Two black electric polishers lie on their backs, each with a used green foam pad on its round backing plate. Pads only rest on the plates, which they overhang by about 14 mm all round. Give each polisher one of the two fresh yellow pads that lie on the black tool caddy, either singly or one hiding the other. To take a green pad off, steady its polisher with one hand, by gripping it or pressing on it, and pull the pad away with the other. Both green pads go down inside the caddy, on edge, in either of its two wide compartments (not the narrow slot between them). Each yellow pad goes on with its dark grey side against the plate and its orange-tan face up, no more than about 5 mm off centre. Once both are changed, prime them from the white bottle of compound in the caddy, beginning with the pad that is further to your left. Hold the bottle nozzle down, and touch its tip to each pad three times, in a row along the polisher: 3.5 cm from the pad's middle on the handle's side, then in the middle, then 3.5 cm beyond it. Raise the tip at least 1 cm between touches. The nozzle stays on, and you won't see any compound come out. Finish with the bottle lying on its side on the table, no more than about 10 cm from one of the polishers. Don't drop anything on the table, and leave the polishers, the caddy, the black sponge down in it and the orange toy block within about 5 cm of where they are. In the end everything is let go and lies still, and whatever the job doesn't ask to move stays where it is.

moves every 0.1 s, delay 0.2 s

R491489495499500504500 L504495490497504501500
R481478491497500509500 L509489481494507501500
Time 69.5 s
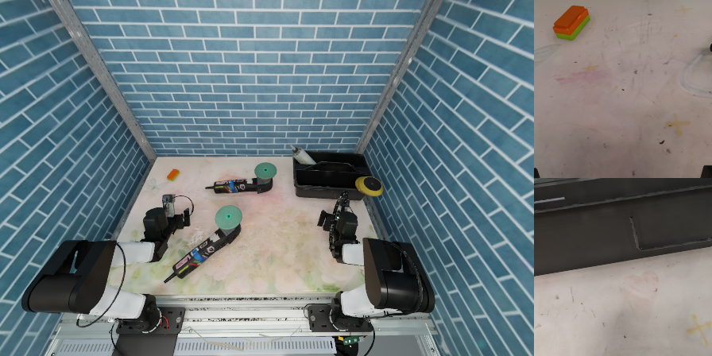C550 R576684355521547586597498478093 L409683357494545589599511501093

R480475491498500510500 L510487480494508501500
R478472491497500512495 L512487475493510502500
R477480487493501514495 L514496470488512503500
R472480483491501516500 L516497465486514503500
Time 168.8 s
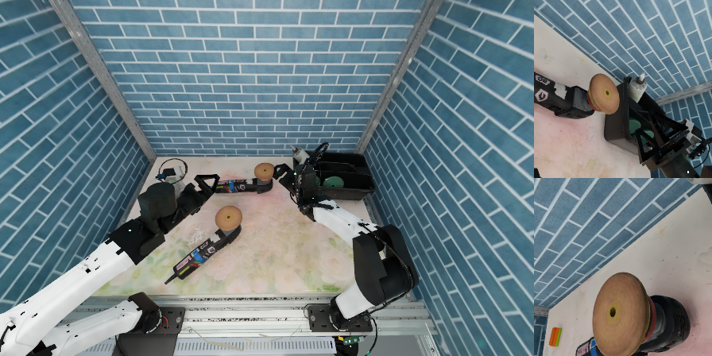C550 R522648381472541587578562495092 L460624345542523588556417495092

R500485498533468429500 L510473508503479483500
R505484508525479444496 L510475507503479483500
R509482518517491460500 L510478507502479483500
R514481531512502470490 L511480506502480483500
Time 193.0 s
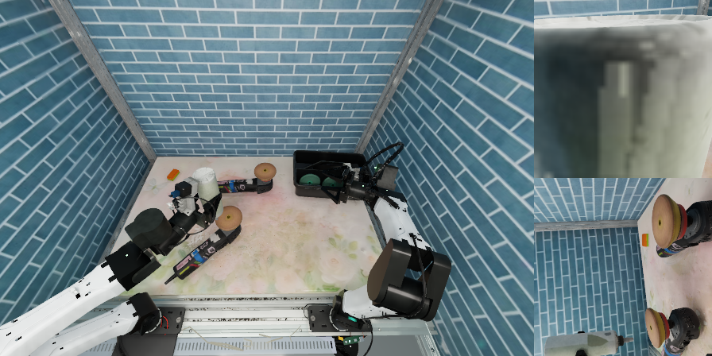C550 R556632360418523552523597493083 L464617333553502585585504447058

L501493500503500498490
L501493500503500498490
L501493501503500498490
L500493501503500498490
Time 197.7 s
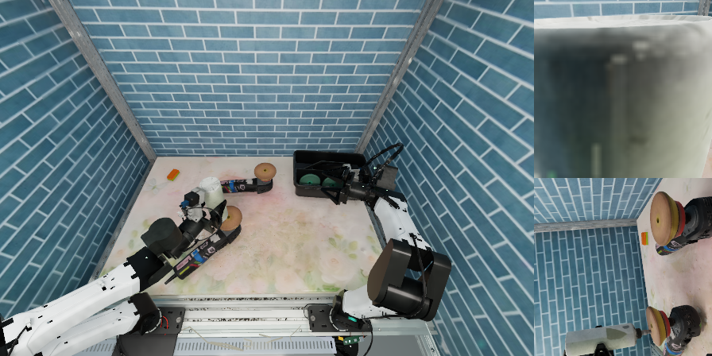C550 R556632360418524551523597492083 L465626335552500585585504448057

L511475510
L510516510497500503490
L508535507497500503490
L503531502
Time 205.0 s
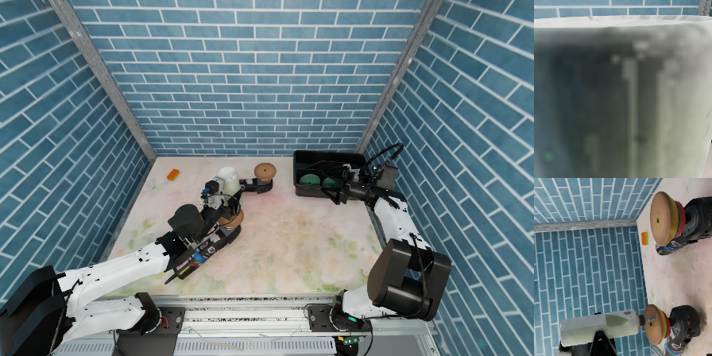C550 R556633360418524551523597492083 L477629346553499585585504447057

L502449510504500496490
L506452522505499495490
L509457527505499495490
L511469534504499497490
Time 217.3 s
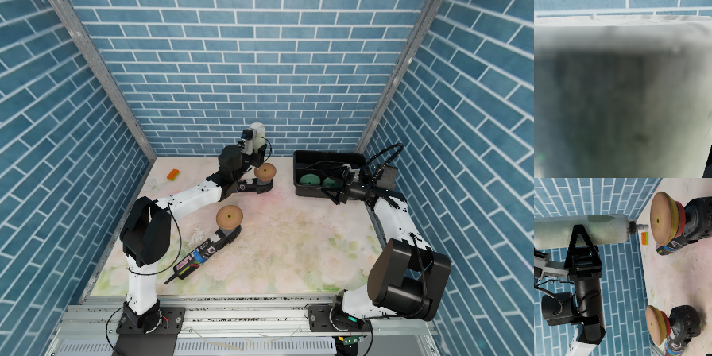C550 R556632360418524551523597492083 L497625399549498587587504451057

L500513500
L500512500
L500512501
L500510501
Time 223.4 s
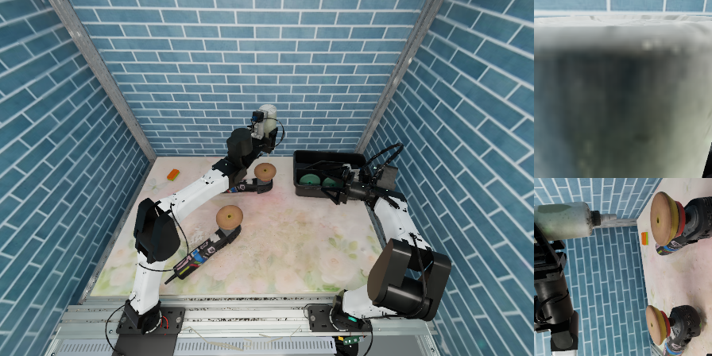C550 R556632360418524551523597492083 L508605399550492586587503450057

L510551500496499503490
L505544500499498501490
L502528499502498498490
L501512497504498496490
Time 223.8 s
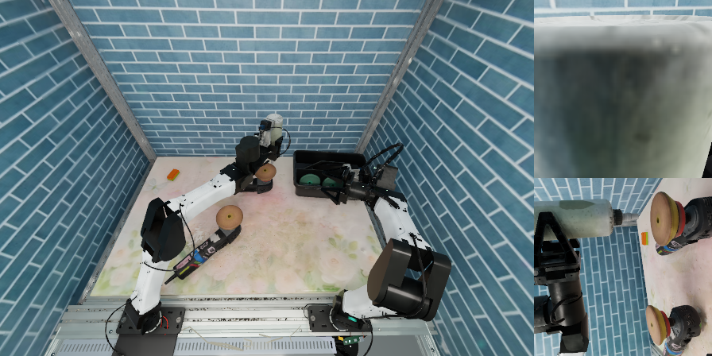C550 R556632360418524551523597492083 L512618399551499586586504449057

L501501497505499496490
L502497498505499497490
L503499500503499498490
L503505501
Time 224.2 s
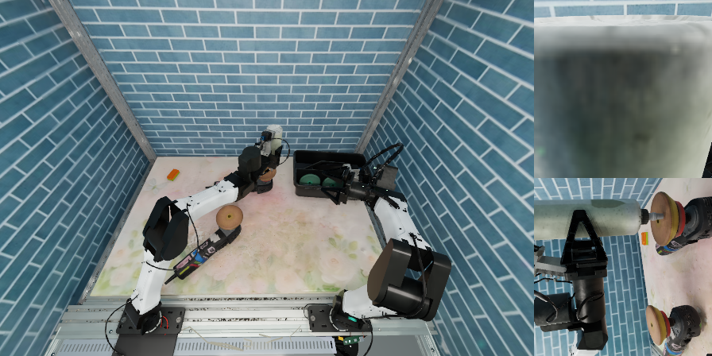C550 R556632360418524551523597492083 L512626398550499586586504450057

L503508500
L503509501
L503509501499499501490
L503508501
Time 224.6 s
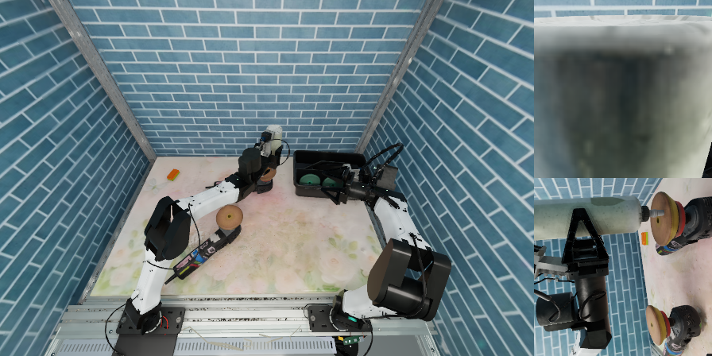C550 R556632360418524551523597492083 L513627399550497586587504450057

L503507500
L503505500
L502505500
L502505500
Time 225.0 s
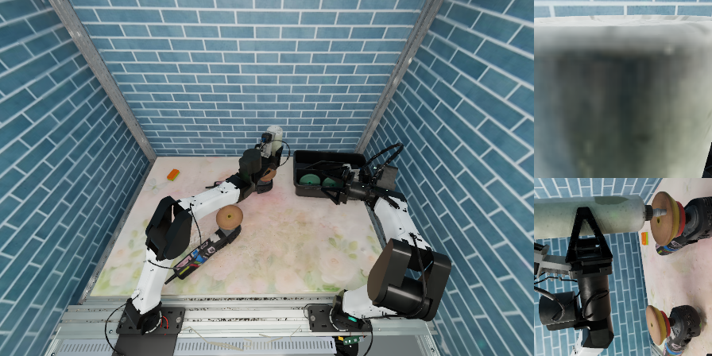C550 R556632360418524551523597492083 L513628399550497587587504450057

L502505500
L502505500
L502505500
L502504500
L502504500
L502504500
L502503500
L502504500
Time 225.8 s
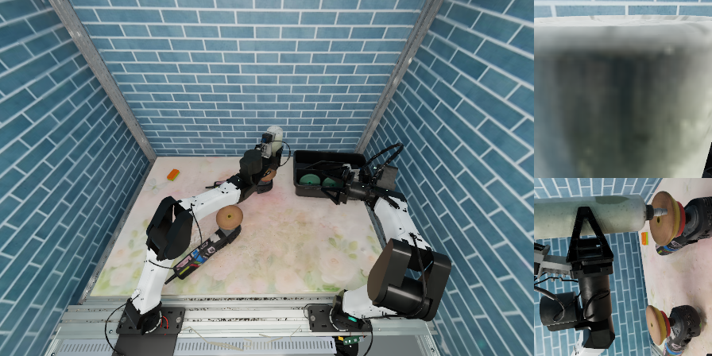C550 R556632360418524551523597492083 L513629399549497587587504451057

L502503500
L502503500
L501503500
L501504500
L502504500
L502503500
L501490500496501503490
L501476500494501505490
L501460500495501504490
L499447498498500501490
L489443491497501501490
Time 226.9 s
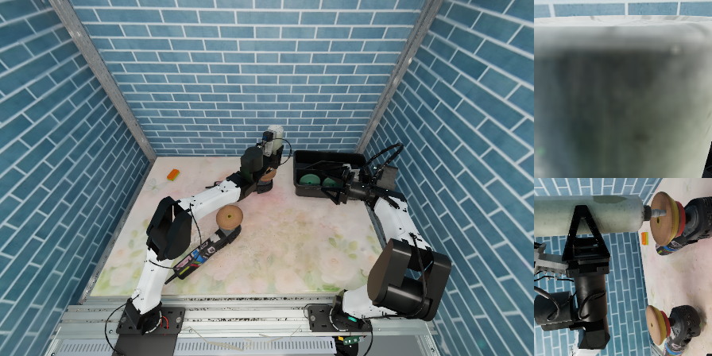C550 R556632360418524551523597492083 L514626400549500587587504451057

L480446484494501503490
L470468476489502507490
L461477467487503508490
L453477462488503507490
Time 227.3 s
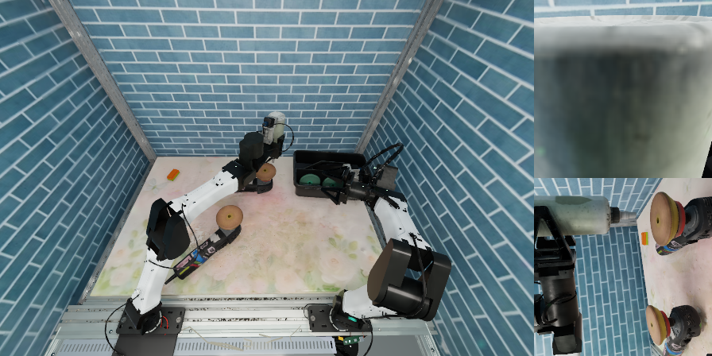C550 R556632360418524551523597492083 L513615399549507587587505450057

L458476469491502504490
L459482471491502504490
L462492469489503505490
L459503465486504507490
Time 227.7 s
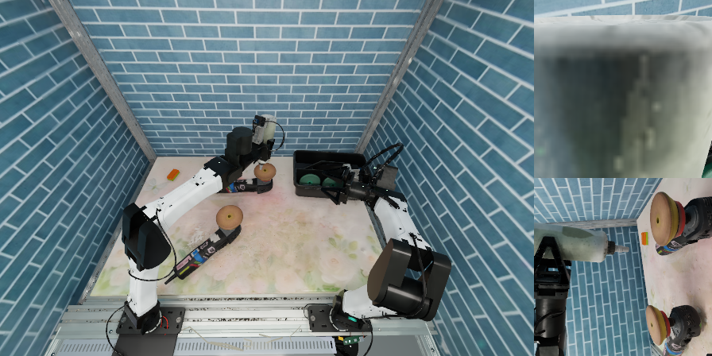C550 R556632360418524551523597492083 L502612391549518585586506449057

L465500470488503505490
L464497469489503505490
L462496466488503506490
L458500462486503507490
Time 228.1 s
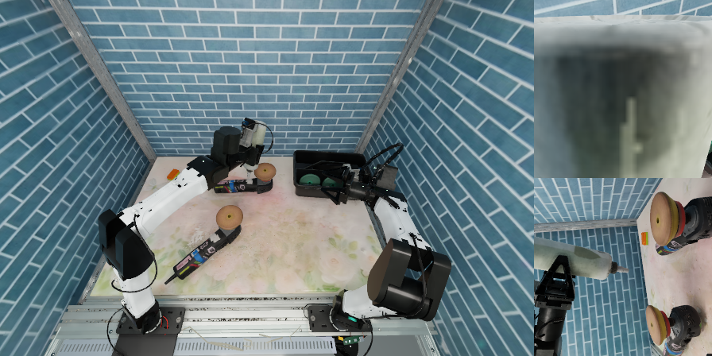C550 R556632360418524551523597492083 L494616386549532581585506447057

L464497467489503506490
L463500466489503506490
L462504464487504507490
L458510460485504509490
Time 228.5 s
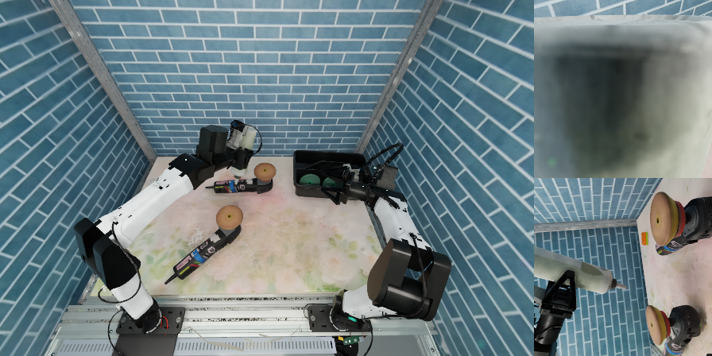C550 R556632360418524551523597492083 L484617380547543577584505446057

L464507465487504508490
L464508463487504508490
L464510461486504508490
L460513457484504509490
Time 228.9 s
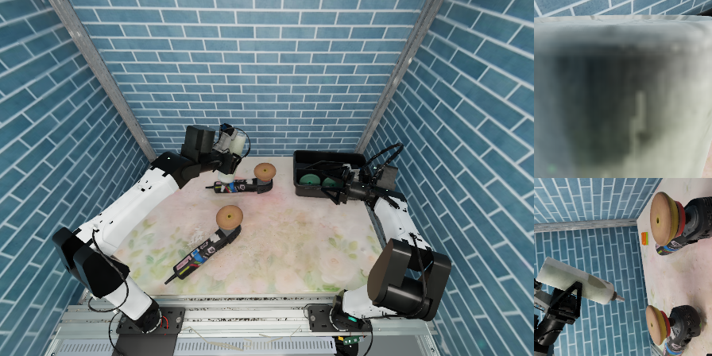C550 R556632360418524551523597492083 L473620373544556570583505444057

L466510462486504507490
L466513461485504508490
L467518459483505508490
L463523455481505509490
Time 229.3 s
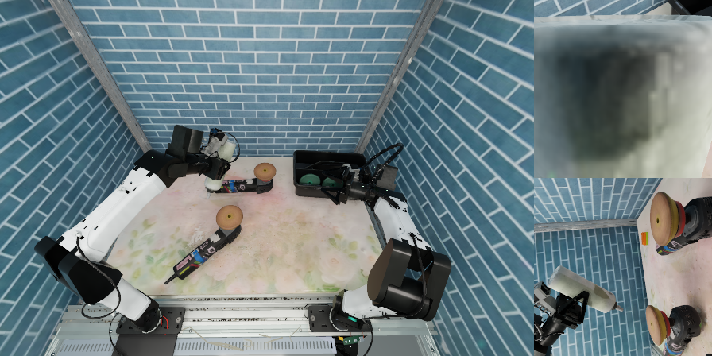C550 R556632360418524551523597492083 L465622368541565564582505443057

L470518460484504507490
L471521458484504507490
L472523456483505508490
L468529453480505509490
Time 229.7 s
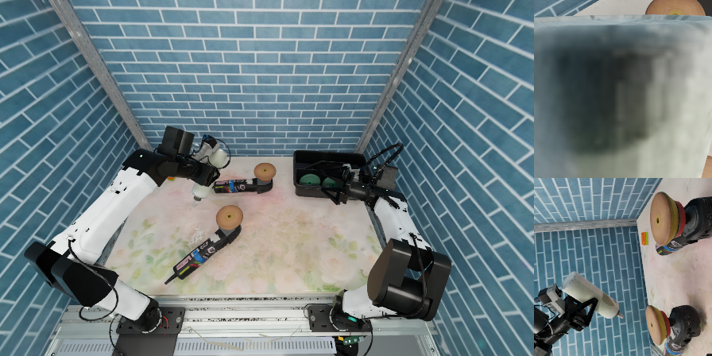C550 R556632360418524551523597492083 L455628362536576555581504441057

L473523459483504507490
L475526459482504506490
L477530457481504507490
L474535454479504508490
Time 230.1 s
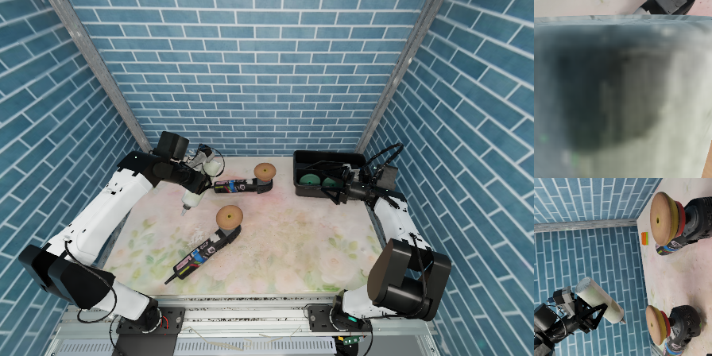C550 R556632360418524551523597492083 L449634357531583546579504439057

L478528457482503506490
L478529458482503506490
L478531458482503507490
L477537456480503508490
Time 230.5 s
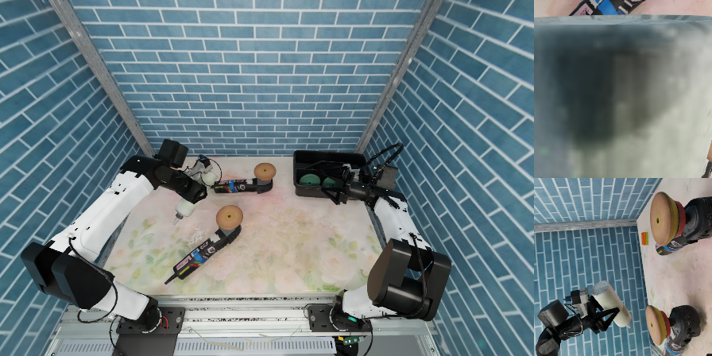C550 R556632360418524551523597492083 L443645352526590534577502437057

L479531459481502507490
L479532459481502507490
L478535459480502508490
L477544457477502509490
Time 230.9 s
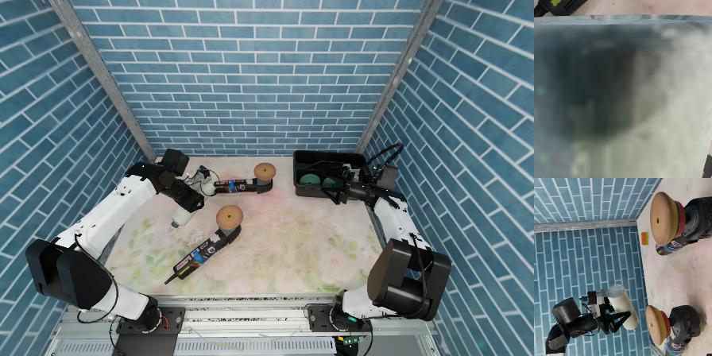C550 R556632360418524551523597492083 L440653348522594526576500435057

L480536461480501508490
L480537463479501509490
L479540462478501509490
L477547459476501510490
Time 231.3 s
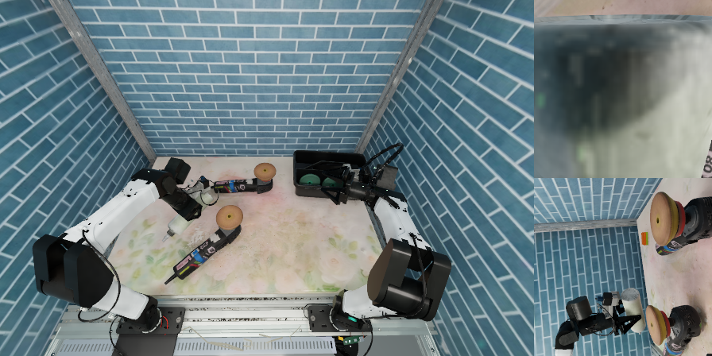C550 R556632360418524551523597492083 L436663343516597515575498434057

L478540459477501509490
L479539459478501509490
L480536461479501508490
L481538460479501508490
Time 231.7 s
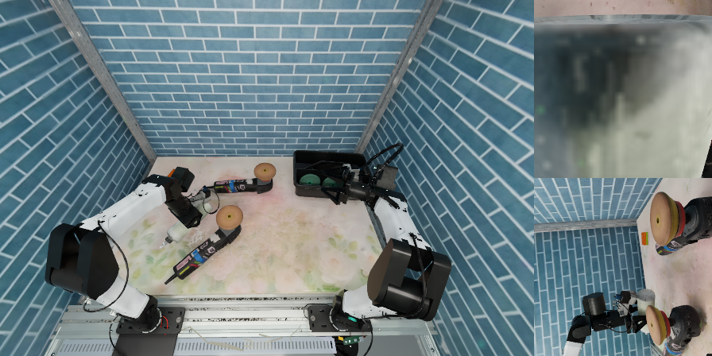C550 R556632360418524551523597492083 L433674340511599506574496433057

L483536460479500507490
L485530462482500505490
L487524465484500504490
L488516466484499504490
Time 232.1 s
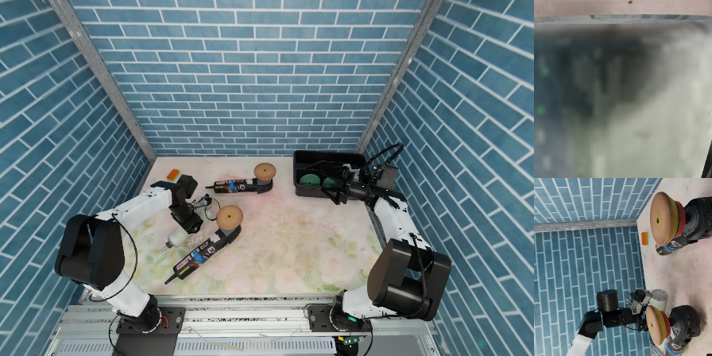C550 R556632360418524551523597492083 L431685339506600500573495432057

L489515465484499504490
L489514463484499504490
L488515461483499504490
L488515461482499504490
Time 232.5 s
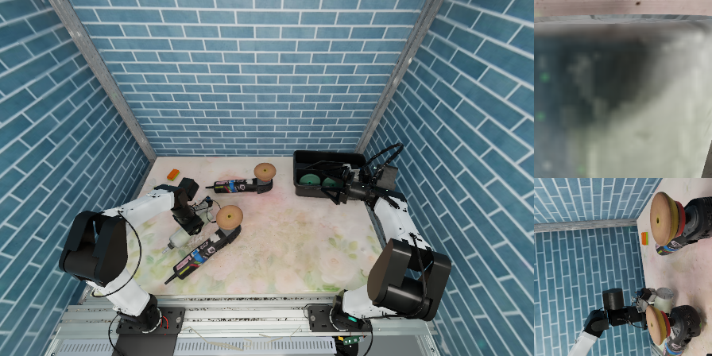C550 R556632360418524551523597492083 L430689340506600501573496432057

L489515461482499504490
L489515461483499504490
L488512460483499504490
L488509460482499504490
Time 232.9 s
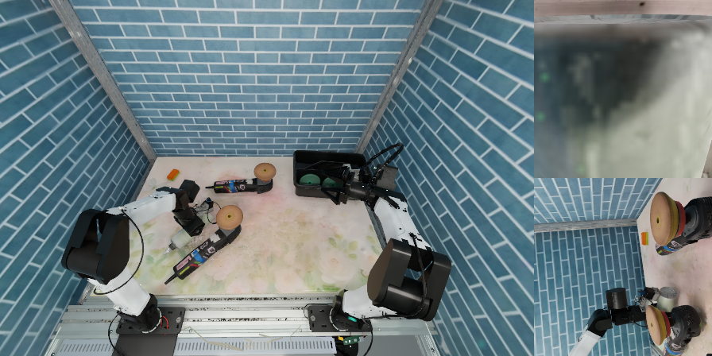C550 R556632360418524551523597492083 L430693340506600501573496432057

L489508460482499504490
L489508460482499504490
L488508460482499504490
L489508460482499504490
L489508460482499504490
L488508460482499504490
L488508460482499504490
L489508460482499504490
L489508460482499504490
L488508460482499504490
L489508460482499504490
L489508460482499504490
L500500500500500500490
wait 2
L498501494
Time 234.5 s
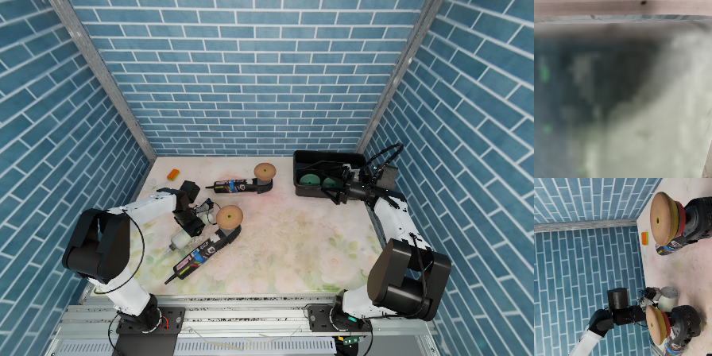C550 R556632360418524551523597492083 L430693341506600504573498432057

L497502487494500501490
L497502483492500501490
L497502483492500501490
L496503483491500502490
